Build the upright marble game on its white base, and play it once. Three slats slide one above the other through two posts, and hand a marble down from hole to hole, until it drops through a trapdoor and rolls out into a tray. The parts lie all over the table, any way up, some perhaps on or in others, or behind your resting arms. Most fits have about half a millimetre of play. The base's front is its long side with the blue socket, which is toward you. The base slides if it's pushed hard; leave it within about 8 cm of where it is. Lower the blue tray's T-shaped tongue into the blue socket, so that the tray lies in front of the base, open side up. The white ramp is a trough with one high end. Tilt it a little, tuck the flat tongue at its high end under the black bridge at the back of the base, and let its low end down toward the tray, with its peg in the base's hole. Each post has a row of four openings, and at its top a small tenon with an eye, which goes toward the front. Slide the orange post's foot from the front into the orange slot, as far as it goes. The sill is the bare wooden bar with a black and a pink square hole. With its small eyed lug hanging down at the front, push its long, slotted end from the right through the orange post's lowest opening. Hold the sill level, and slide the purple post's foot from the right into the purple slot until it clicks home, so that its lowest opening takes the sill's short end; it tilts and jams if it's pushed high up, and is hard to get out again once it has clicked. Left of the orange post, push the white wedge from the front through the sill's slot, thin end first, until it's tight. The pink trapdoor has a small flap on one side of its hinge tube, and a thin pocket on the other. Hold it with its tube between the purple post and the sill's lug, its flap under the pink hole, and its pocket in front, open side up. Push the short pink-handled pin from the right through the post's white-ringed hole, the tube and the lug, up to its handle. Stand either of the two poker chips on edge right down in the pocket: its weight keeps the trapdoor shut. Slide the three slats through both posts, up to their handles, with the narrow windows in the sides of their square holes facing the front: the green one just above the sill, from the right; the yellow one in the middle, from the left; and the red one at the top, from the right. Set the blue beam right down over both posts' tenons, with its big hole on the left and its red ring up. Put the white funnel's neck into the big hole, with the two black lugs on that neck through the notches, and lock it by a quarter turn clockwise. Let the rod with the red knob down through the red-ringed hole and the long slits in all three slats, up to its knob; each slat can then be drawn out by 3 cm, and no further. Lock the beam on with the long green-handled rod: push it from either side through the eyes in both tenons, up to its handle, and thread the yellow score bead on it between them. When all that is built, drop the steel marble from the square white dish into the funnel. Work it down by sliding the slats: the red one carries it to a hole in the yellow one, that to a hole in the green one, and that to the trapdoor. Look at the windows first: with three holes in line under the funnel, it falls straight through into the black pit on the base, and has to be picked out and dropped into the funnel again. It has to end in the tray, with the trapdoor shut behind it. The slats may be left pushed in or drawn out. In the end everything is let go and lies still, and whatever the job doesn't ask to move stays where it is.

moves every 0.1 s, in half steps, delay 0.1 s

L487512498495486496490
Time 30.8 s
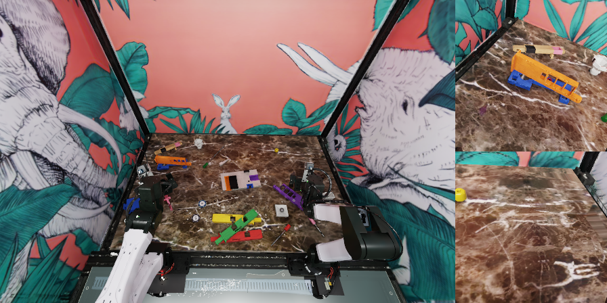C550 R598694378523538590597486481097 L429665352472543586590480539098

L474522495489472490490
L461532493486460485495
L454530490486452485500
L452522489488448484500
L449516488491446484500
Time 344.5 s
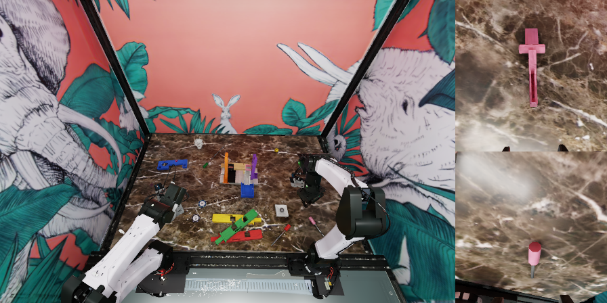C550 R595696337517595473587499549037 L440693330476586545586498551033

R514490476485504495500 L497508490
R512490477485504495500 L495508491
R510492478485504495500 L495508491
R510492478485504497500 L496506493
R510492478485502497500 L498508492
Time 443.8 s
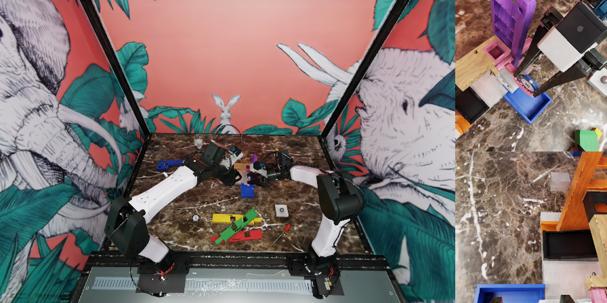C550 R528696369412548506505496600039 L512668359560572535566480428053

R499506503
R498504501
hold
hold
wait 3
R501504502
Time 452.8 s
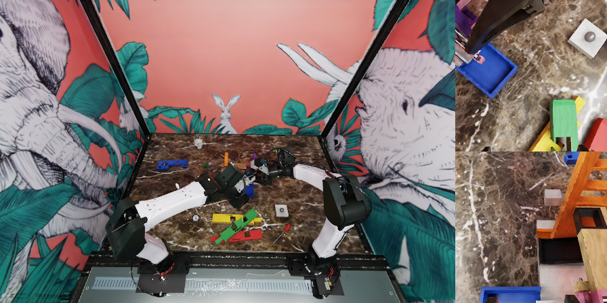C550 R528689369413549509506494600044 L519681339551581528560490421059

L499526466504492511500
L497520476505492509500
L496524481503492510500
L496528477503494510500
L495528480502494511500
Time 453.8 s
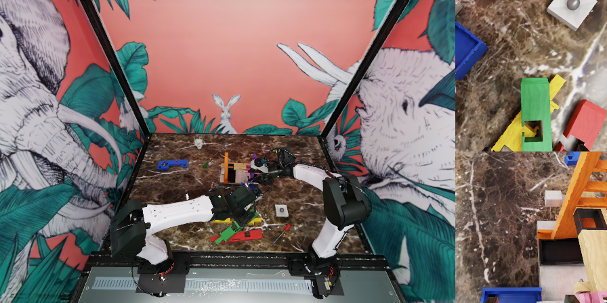C550 R528688369413548508506494600044 L523688326544585529559497419059

L490526492501494509500
L489524497501494509500
L488520500500494507500
L487518501501494506500
L487516501501494506500
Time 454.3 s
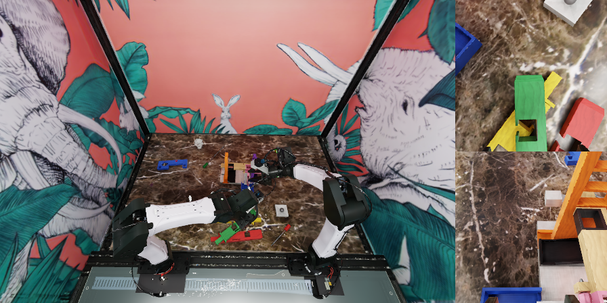C550 R528688369413548508506494600044 L524689324542586529559498419059

L487516501501494506500
L488516503500496504500
L486516504500496504500
L486516504500496504500
L488514503500496504500
L488514503500496504500
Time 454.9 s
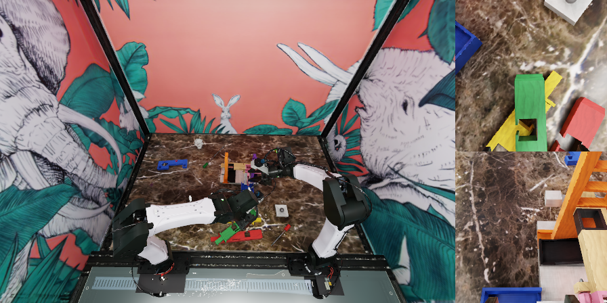C550 R528688369413548508506494600044 L524690324542586530559499419059

L488514503500496504500
L488514503500496504500
L488514503500496504500
L488512503500496504500
L489510504500496504500
L493506504
L493506504
L495506503
L493506504
L493506504
L493506504
L494506501
L494506501
L494506501
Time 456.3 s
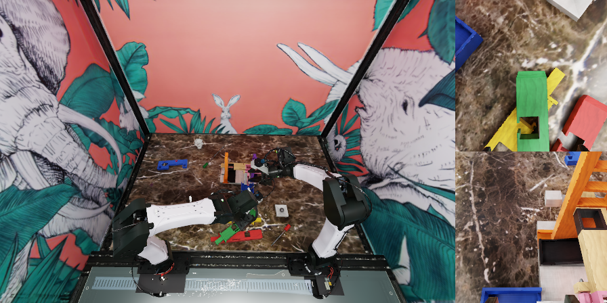C550 R528688369413548508506494600044 L523691324541586530560499420059

L495504503
L506528510
L517552518
L526570524
L529566525
L529542525
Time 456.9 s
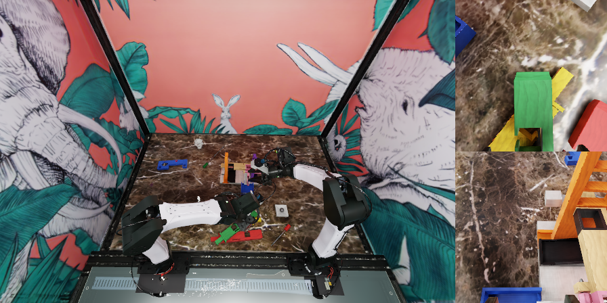C550 R528688369413548508506494600044 L524701326537589529561501421059

L529526522505500492500
L527520519505500492500
L522522517
L514518512
L510514513
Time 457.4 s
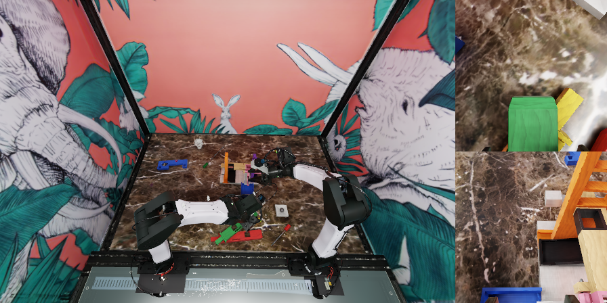C550 R528688369413548508506494600044 L528706328539587530561500421059

L510512513
L510516513
L509518511
L509516511
L509512511
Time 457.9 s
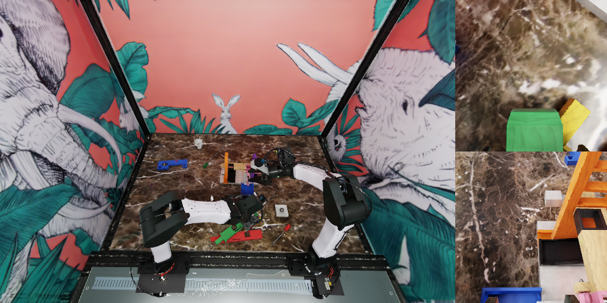C550 R528688369413548508506494600044 L530709330539587530562500421059

L507508508
L506504506
L505500504
L502502503
L502502503
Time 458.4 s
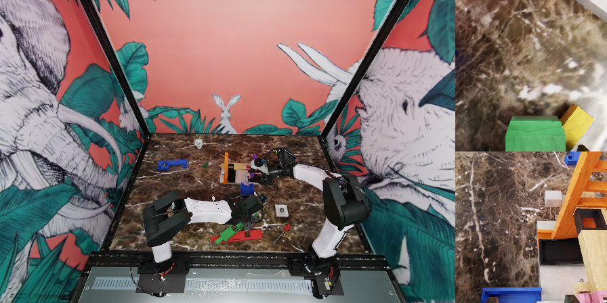C550 R528689369413548508506494600044 L531711330539587531562500421059

L502502503
L502502503
L502502503
L502502503
L502502503
L502502503
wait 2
L503498501
L503498501
hold
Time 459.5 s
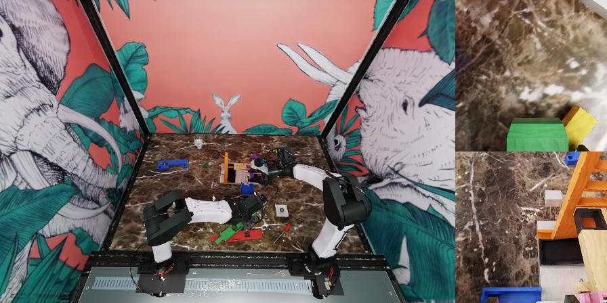C550 R528689369413548508506494600044 L531711331539587531561501421059

L503498501500500500463
L503498501498500501463
L502498499500500500480
L502498499500500500487
L502498499500500500487
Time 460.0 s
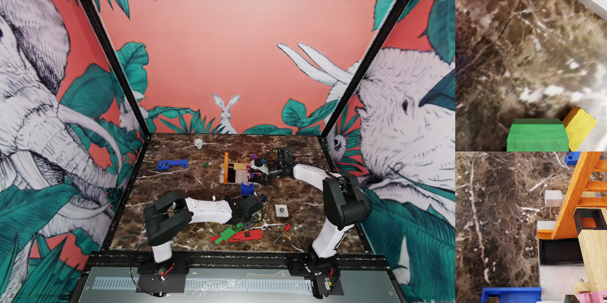C550 R528689369413548508506494600044 L531711331539587531561501421036

L502498499500500500487
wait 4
R496474498491514501500 L501448502
R494448494479528500500 L501400502
R491422493473540502500 L487392513503488489490
R496408493472548500500 L464402521507476477490
R500416496467550503500 L442434527509466472490
R501432497461552504500 L434458534508458470490
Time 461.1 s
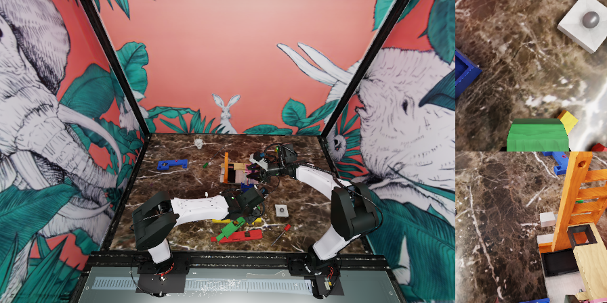C550 R525677367414548516521505598044 L530697333543583534564498424036

R503446501458552508500 L443460538510456466490
R503446501459552513500 L455446542513456460490
R503446501461550521500 L460434547518456455490
R501450502463548524500 L459432549519454454490
R499458503465546527500 L457434549519454454490
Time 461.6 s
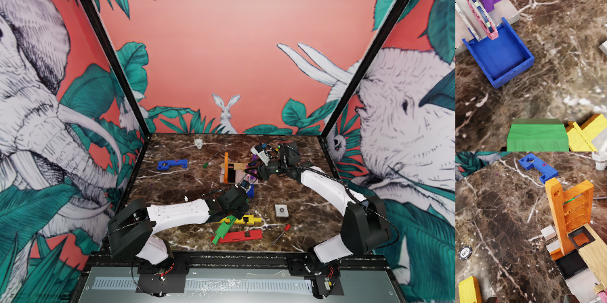C550 R524666365416547526543530585044 L518692339545574549580490441036

R499462505466544529500 L456436547518454455490
R500464507468544533500 L454436548518454455490
R500460507470544536500 L454434548519454454490
R500458507474542539500 L451434547519454454490
R499456510475542540500 L450434545518454452490
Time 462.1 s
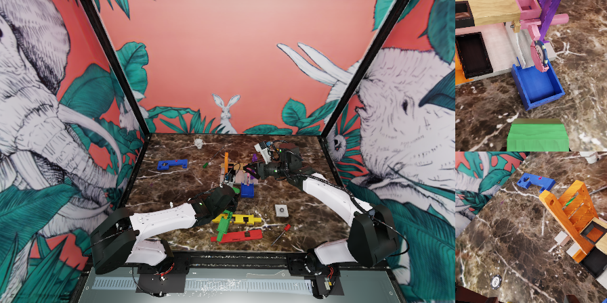C550 R522662364416541535553556563044 L509685346544560567589476462036

R500454512478542541500 L448432547518454452490
R500454512478542541500 L446432546518452452490
R500454512479542543500 L445434544519454454490
R503454512480542544500 L444434542519454454490
R505454513480544544500 L443436541521454453490
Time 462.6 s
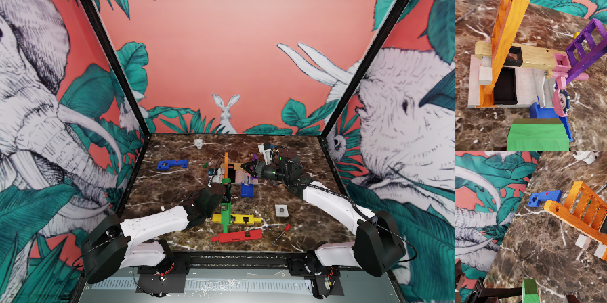C550 R519659363416532544550578539044 L500677354536545582590459483036

R505454513481544546500 L440434540521454453490
R505450513481544546500 L440434540521454453490
R508452514480544549500 L437432539521454453490
R513452513480546549500 L438434536521454453490
R515454514480546549500 L437434535521454453490
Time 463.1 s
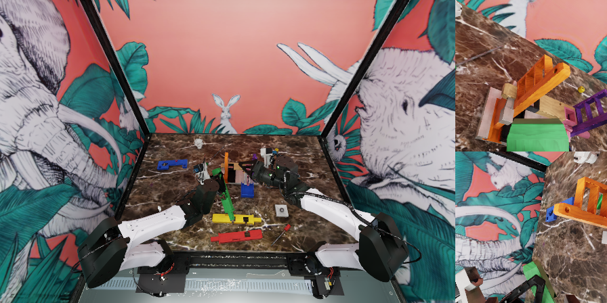C550 R515656362420523555536592514044 L491670362521532592581442502036

R515452514480546549500 L437434535523454452490
R517452513480546549500 L438432536523454452490
R519454512480548549500 L439432538523454452490
R520458511479548547500 L441430537523454452490
R523458512477548548500 L441428537523454452490
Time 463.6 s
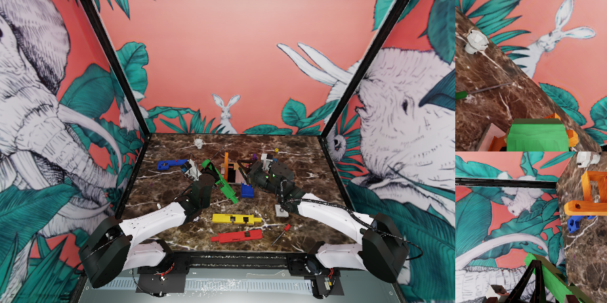C550 R512652361428516567515599492044 L480663369500522598564425517036

R527460514477548548500 L440432535523454452490
R528460516487540538500 L439434534524456454490
R529460518496530528500 L439440531522456455490
R529460518502522520500 L442444527521458457490
R524460514506516515500 L449448523519462461490
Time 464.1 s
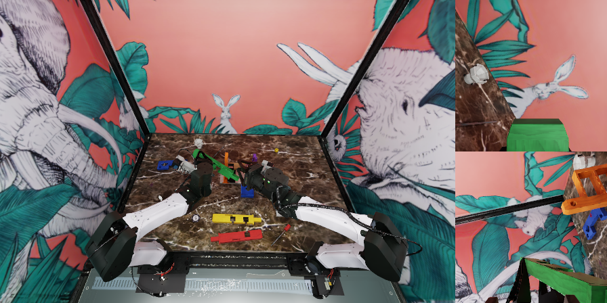C550 R513652361438516577496597477044 L470654377478515596540411523036

R521460513509514511500 L454460516516468468490
R520460511509512511500 L467474508512478477490
R519460509509512511500 L473480505509482481490
R519460509509512511500 L475482505509484483490
R519460509511512510500 L476478507509484483490
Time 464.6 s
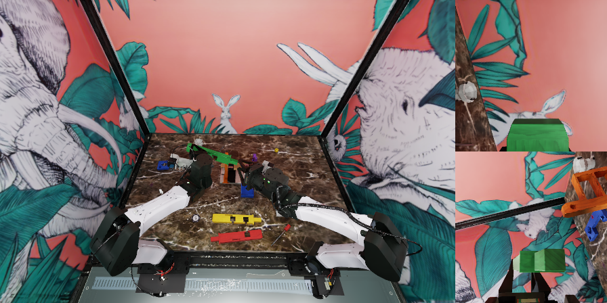C550 R513652362439516578494597476044 L464649380465513593523405522036

R519460509511512510500 L476478507507484484490
R518460510511512510500 L478478506507484484490
R517460509511510510500 L477480504508484486490
R517460509511510510500 L477482504506486487490
R517460509511510510500 L482486501506490490490
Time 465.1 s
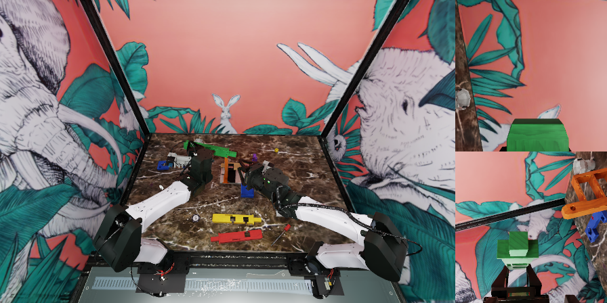C550 R513652362439516578494597476044 L461646383459513590514403521036

R517460509511510510500 L487488498505492492490
R517460509511510510500 L491490496506494494490
R517460509511510510500 L492490498504496495490
R516464507510510508500 L494490497504496495490
R513470506507508508500 L494488497504496495490
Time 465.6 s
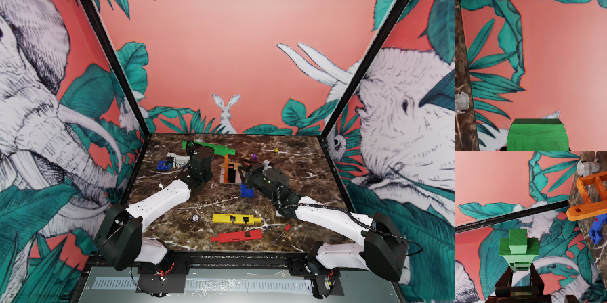C550 R514650363441513579492597478044 L460646383457514589512403521036

R509480504505504504500 L494488497504496495490
R504490502 L494488497504496495490
R504492502 L494488497504498495490
R504494502 L495488499504498495490
R504494502 L495486499504498495490
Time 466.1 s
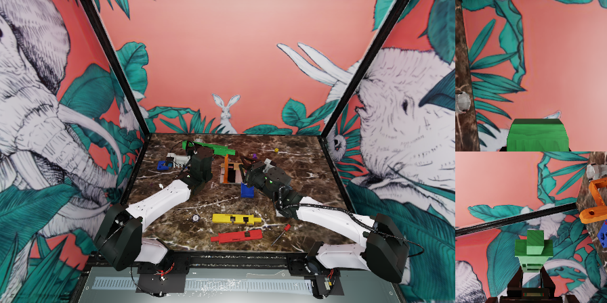C550 R515647363442510581490597480044 L460647383457514589512403521036

R503494501 L495486499504498495490
R503494501 L495486499506498494490
R503494501 L495486499506498494490
R504494502 L495486499506498494490
R504494502 L495486499506498494490
R504494502 L495486499507498496490
R503494501 L495486499506498494490
R503494501 L495486499507498496490
R503494501 L495486499507498496490
R503494501 L496486498505498497490
R503494501 L496488498505498497490
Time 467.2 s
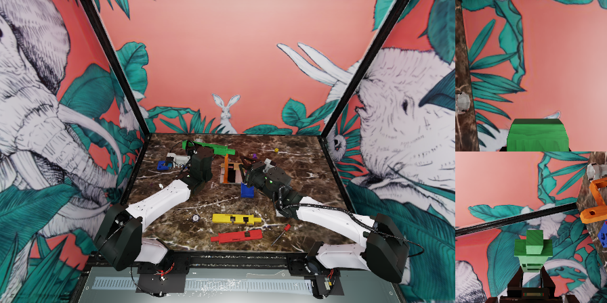C550 R515647363442510581490597480044 L459646383456514589512403521036

R503496501 L496488498505498497490
R503496501 L496488498505498497490
R503494501 L496488498505498497490
R503496501 L495484499505498497490
R505496501 L495482499
R503496501 L495484499
R503496501 L495484499
R503496501 L495486499
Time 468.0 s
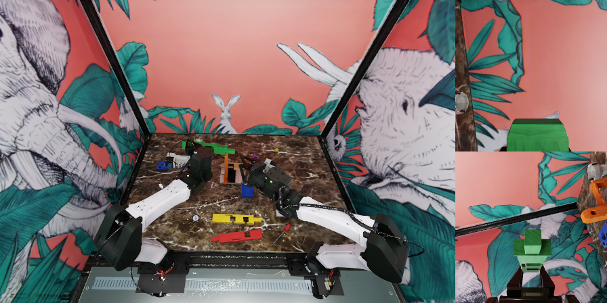C550 R515647363442510581489597480044 L459646383456514589511403520036

R503496501 L495486499
R503496501 L495486499
R503496501 L496486498
R503496501 L498488497
R503496501 L498490497
R503496501 L498490497
R503496501 L498490497
R502496499 L498490497
R502496499 L498492497
R503496501 L498492497
L499492498
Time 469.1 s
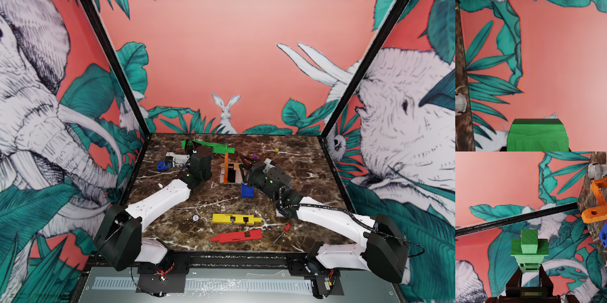C550 R515647363442510581489597480044 L459645383456513589511403520036

L499494498
L499494498
L499496498
L499496498
L499496498
L499496498
L499496498
L499496498
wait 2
